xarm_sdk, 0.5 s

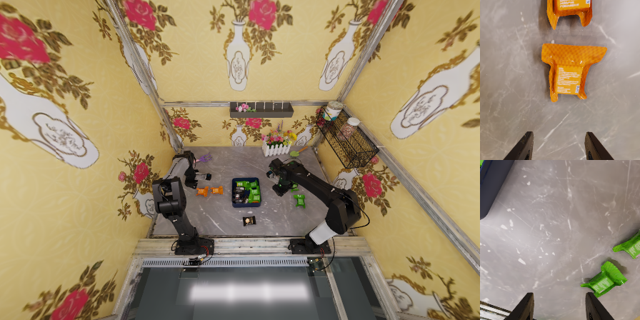R 258 -176 127, 7 -8 -99, 62 -78 11, 44. L 333 350 92, -1 1 -100, -100 -5 1, 49. Camera -130 55 882, 64 1 -77, 0 -100 -1
right.set_servo_cartesian([258.4, -175.9, 127.3, 173.7, -0.4, 38.5])
right.set_gripper_position(399)
left.set_servo_cartesian([333.0, 349.6, 91.8, 179.5, 0.4, -87.3])
left.set_gripper_position(442)

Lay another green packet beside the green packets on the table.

right.set_servo_cartesian([257.4, -108.3, 125.2, 177.2, 8.8, 63.1])
right.set_gripper_position(397)
left.set_servo_cartesian([333.1, 349.7, 91.9, 179.5, 0.4, -87.3])
left.set_gripper_position(443)
